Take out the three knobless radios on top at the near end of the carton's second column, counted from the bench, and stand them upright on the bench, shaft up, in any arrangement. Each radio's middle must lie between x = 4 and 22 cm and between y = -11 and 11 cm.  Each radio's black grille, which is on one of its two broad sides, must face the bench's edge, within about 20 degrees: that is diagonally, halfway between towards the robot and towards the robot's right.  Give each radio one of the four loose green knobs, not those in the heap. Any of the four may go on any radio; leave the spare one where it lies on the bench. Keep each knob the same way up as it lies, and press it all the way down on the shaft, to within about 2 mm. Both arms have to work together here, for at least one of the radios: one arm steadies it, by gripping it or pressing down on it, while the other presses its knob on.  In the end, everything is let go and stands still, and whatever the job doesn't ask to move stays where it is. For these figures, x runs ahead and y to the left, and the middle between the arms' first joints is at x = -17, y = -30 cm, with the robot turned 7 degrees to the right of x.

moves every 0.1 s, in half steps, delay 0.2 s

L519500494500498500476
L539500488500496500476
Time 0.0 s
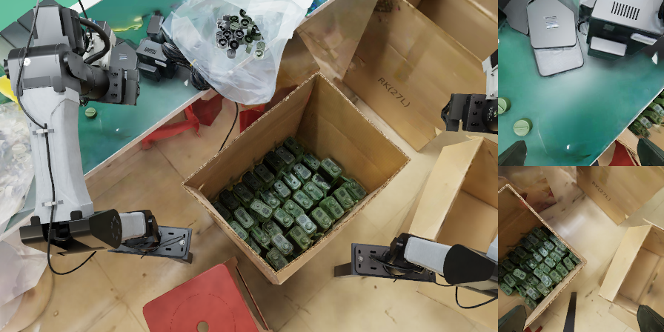C570 R610655332507589546599497490092 L429656351505590543599499490093

L562500478498490500489
L569494470500484500500
L569492468502478500500
L538492477502478500500
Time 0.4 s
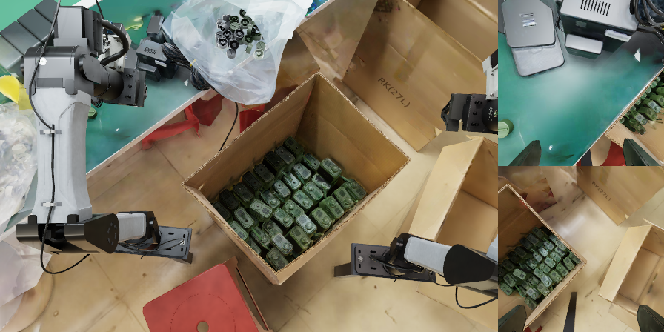C570 R610655332507589546599497490092 L438657349507591541599498487069

L536496479502476500500
L546496476502476502500
L565496474504478500500
L541494486504478500500
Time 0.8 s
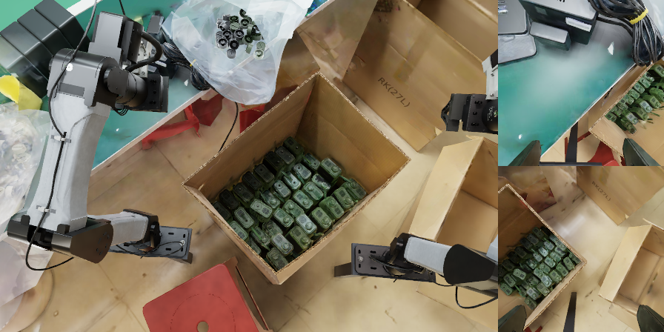C570 R610655332507589546599497490092 L449657345505592540600498492069

L541498490506474499500
L551500489508474497500
L568502484511476495500
L543500492508476497500
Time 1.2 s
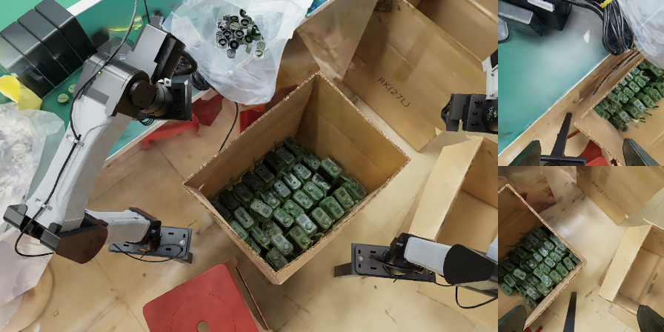C570 R610655332507589546599497490092 L460658340503592539600499497069

L543510494506474499500
L551516491504474498500
L564522484502476498500
L543516492504478498500
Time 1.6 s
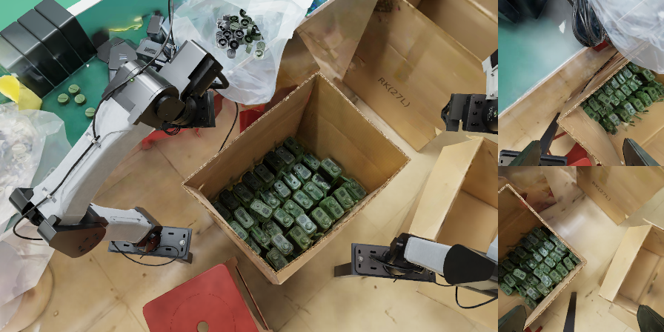C570 R610655332507589546599497490092 L470660337501591541600497504069

L541522494504478498500
L545528492504478502500
L557542487500478504500
L543534494500480504500
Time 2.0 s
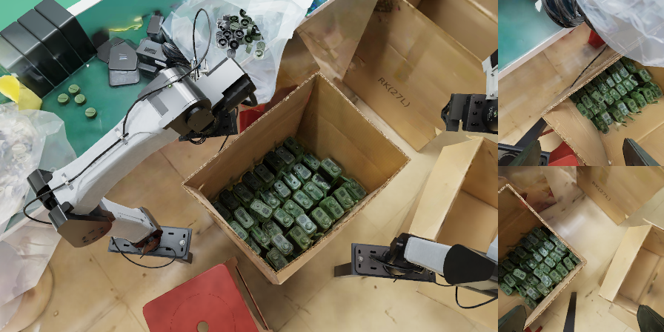C570 R610655332507589546599497490092 L480664334499592539599497511069

L537538495502480502500
L539546496504480500500
L547560492504480500500
L533550495504482504500
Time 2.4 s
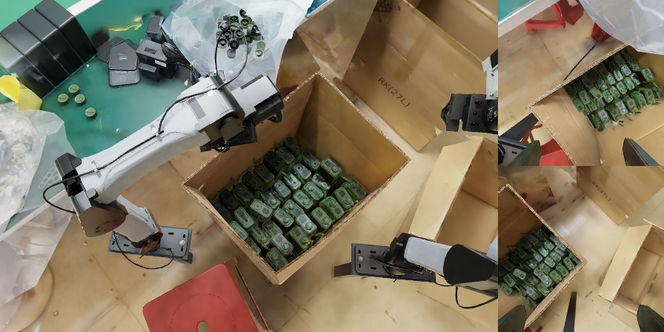C570 R610655332507589546599497490092 L488671331494593536598499518069

L526554496504482502500
L526560498506482501500
L529574495504482502500
L518558496504486504500
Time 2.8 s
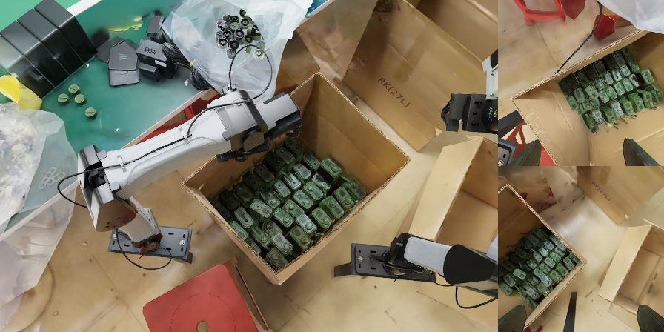C570 R610655332507589546599497490092 L494680329491593535597499526069

L514560497504486502500
L516566499504486500500
L516580497504486502500
L508562497502490504500
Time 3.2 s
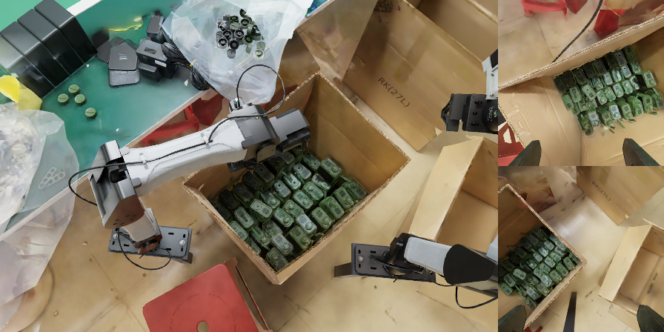C570 R610655332507589546599497490092 L498691328489593534595499532069

L504562496502490504500
L508568499502490502500
L506586497502488502500
L501568494502490504500
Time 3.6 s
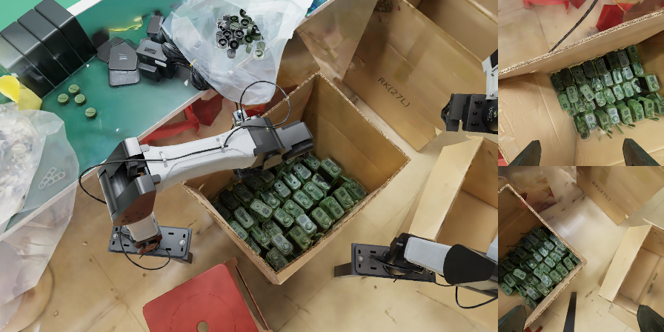C570 R610655332507589546599497490092 L501702328488593533593499538069

L501566494500490504500
L506570497502490502500
L507588495500490504500
L499568492500492504500
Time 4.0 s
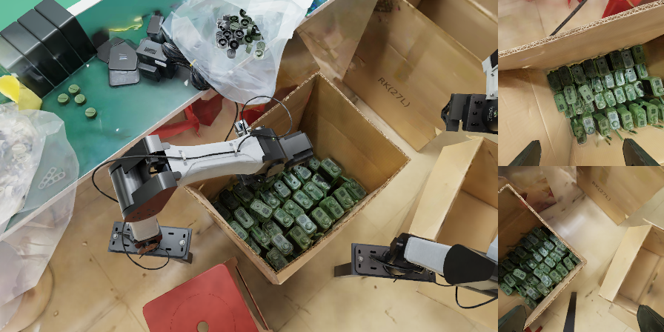C570 R610655332507589546599497490092 L502713327486593533591499542069

L501566492500490504500
L505570494500490500500
L507588493498488502500
L497568490498492504500
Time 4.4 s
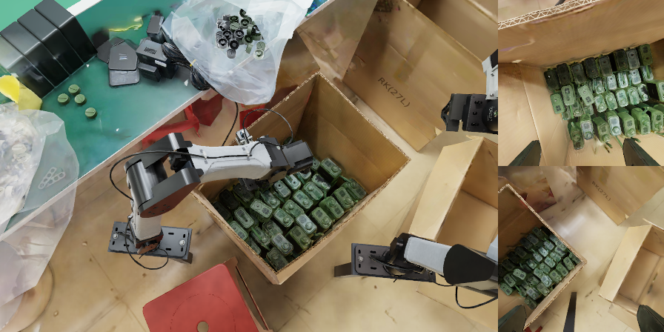C570 R610655332507589546599497490092 L503725327484594532588499547069

L499568490498492504500
L505572490500490502500
L505588490498488502500
L497568488498492504500
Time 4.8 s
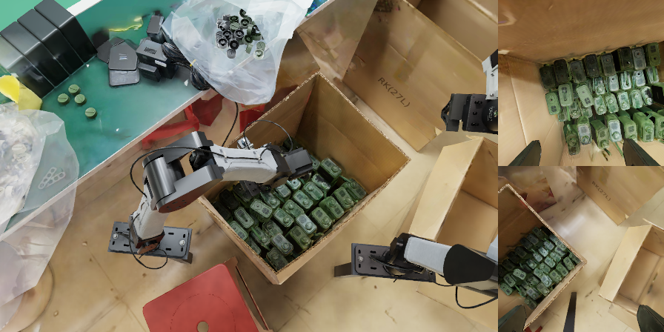C570 R610655332507589546599497490092 L504736327483594530586499551069

L497566490498492502500
L505572492500490500500
L503590490498488502500
L499568488498492504500
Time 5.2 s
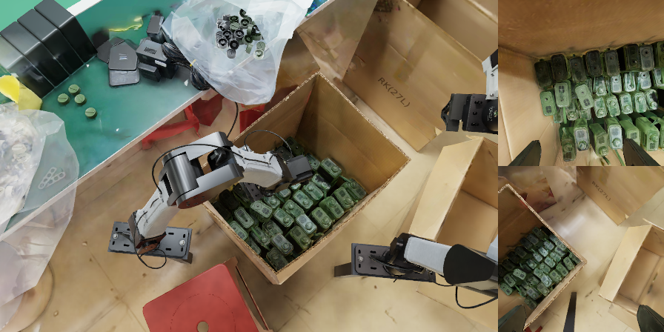C570 R610655332507589546599497490092 L506748326482594529583499555069

L507564493500492502500
L518566498500490496500
L520582498500488498500
L514562495500492498500
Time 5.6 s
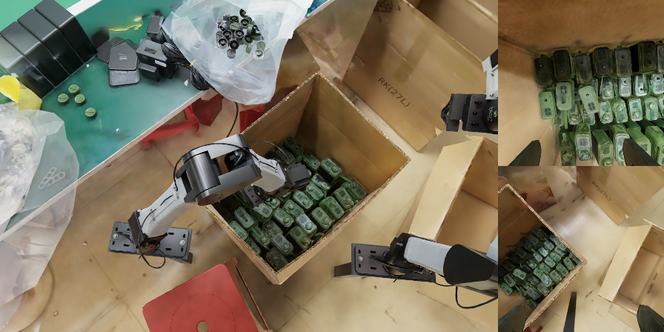C570 R610655332507589546599497490092 L505760325479594526581502559069

L518562498500492496500
L524566498502490496500
L522582496500488498500
L513564495500492498500
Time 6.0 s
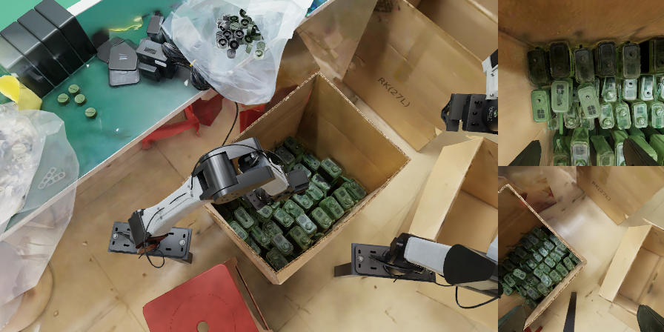C570 R610655332507589546599497490092 L506772324477594524578502563069

L514564495500492496500
L518568500500490496500
L518584498500488496500
L509566495500490498500
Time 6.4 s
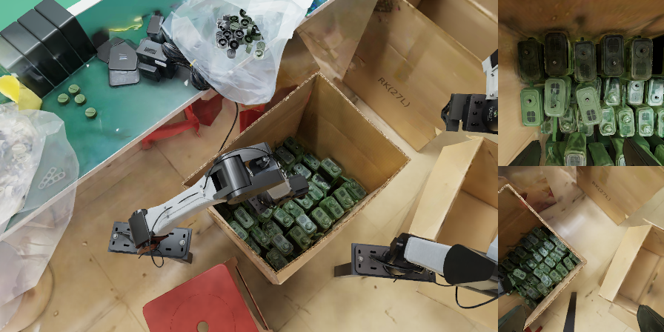C570 R610655332507589546599497490092 L507783324476594523574502567069

L508564497500490498500
L514564499500492496500
L514568499500492496500
L504560496500492500500
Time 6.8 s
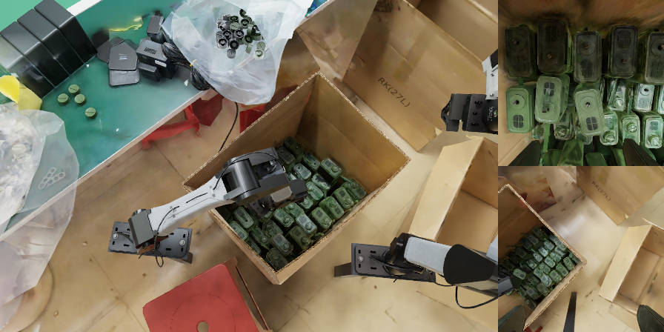C570 R610655332507589546599497490092 L508795324475595521571503570069

L506546499500494498500
L510536501502494496500
L510532501
L508530501
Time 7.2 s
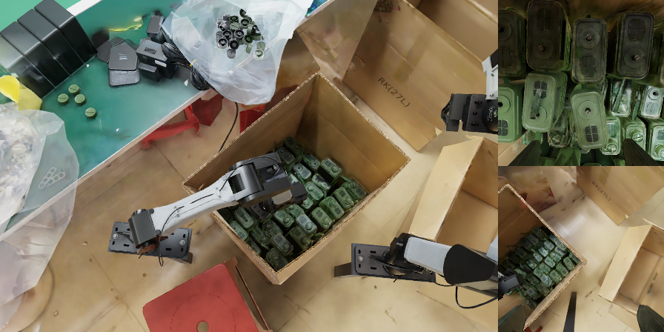C570 R610655332507589546599497490092 L508803323475595520569503573069

L504530500500496498500
L504526500
L506526501
L506526501
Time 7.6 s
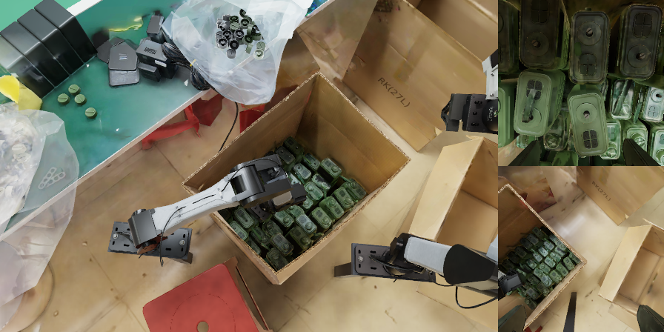C570 R610655332507589546599497490092 L508807323475595519567503574069

L504522500
L502516500
L504512502
L506510503
